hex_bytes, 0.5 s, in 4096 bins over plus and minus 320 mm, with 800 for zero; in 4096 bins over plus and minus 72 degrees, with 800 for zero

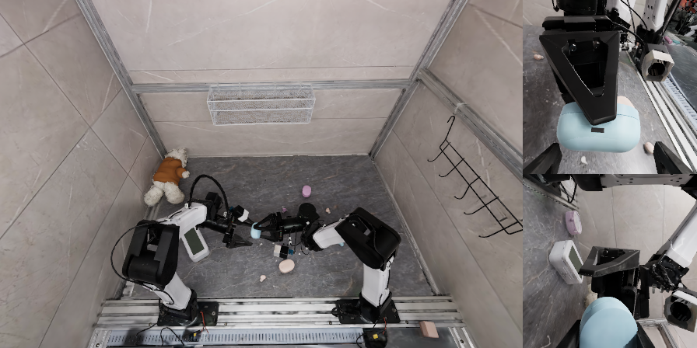R -22 722 328, -99 -1 -17, -1 -99 14, 42. L -50 739 322, 93 30 -20, -15 -20 -97, 79. Camera 875, -1 77 63, 100 1 0

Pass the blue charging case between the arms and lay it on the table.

800800800801800805A928007FC8057FF80A7FD314
